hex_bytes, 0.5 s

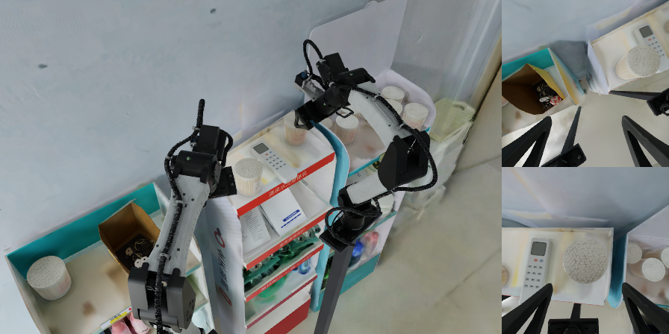R 170 849 996, -37 83 41, 74 0 68, 94. L -116 808 678, -11 86 50, 97 -1 23, 94. Camera 1097, 0 73 68, 100 0 0

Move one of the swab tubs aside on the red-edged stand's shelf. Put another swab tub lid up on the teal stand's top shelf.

8018077FD800800800000938CF396F6F18489DB000
